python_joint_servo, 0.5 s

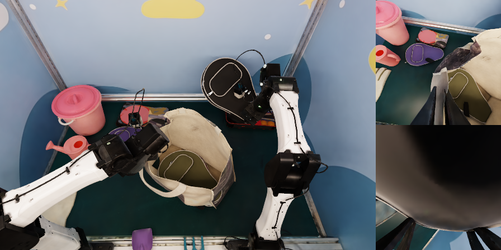R joints -4 112 124 -78 -5 -49, 446 -324 263, 41 4 -91, 66 -70 27, 86. L joints -55 85 89 -64 -38 -53, 281 87 284, 73 4 -69, 12 -99 7, 16. Camera -120 -51 879, 63 -2 -77, -2 -100 1
right.servo_j([-0.073, 1.960, 2.170, -1.360, -0.079, -0.853])
right.gripper.move(0.086)
left.servo_j([-0.953, 1.492, 1.551, -1.122, -0.665, -0.934])
left.gripper.move(0.016)

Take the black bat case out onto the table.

right.servo_j([0.010, 2.176, 2.167, -1.451, 0.062, -0.853])
right.gripper.move(0.060)
left.servo_j([-0.932, 1.507, 1.534, -1.074, -0.664, -0.941])
left.gripper.move(0.012)
